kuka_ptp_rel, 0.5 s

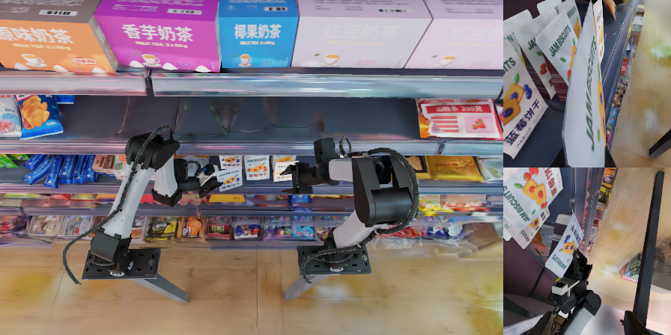R joints 4 90 31 -12 -40 90, 254 -182 240, 19 66 -73, -95 -7 -32, 54. L joints -22 157 49 76 46 26, 333 44 102, 28 -89 -36, -96 -28 -4, 24. Camera -181 -45 1111, 49 -3 -87, -2 -100 2

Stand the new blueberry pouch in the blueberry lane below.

R: GRIP(54.0)
L: PTP_REL {A1 0.39, A2 -0.41, A3 0.06, A4 -0.24, A5 -0.23, A6 0.07}
L: GRIP(13.8)
